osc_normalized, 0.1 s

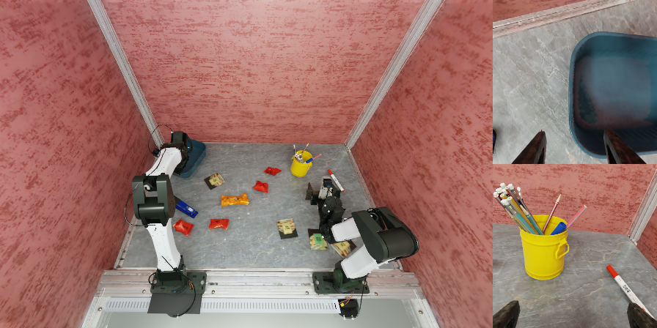R 372 -284 120, 98 -11 -16, -9 -99 12, 92. L 470 394 117, 32 40 -86, 92 -33 19, 51. Camera -117 59 884, 62 -1 -78, 0 -100 1

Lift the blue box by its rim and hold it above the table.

[0.000, 0.000, 0.000, 0.000, 0.000, 0.000, -1.00, 0.019, 0.029, -0.038, 0.000, 0.000, 0.000, -0.08]
